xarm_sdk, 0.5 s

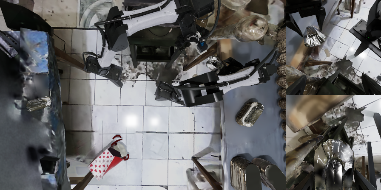R 199 -381 148, 41 18 -90, -91 17 -38, 67. L 211 -200 218, -27 -62 -74, -74 62 -26, 91. Camera -122 -42 860, 7 0 -100, 34 -94 3
right.set_servo_cartesian([198.7, -381.1, 147.5, -157.0, 13.3, -95.2])
right.set_gripper_position(617)
left.set_servo_cartesian([210.7, -200.3, 218.2, -160.6, -38.7, -142.6])
left.set_gripper_position(840)

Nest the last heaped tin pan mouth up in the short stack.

right.set_servo_cartesian([182.0, -311.1, 151.7, -159.7, 26.5, -112.4])
right.set_gripper_position(239)
left.set_servo_cartesian([210.7, -200.3, 218.3, -160.6, -38.6, -142.6])
left.set_gripper_position(848)
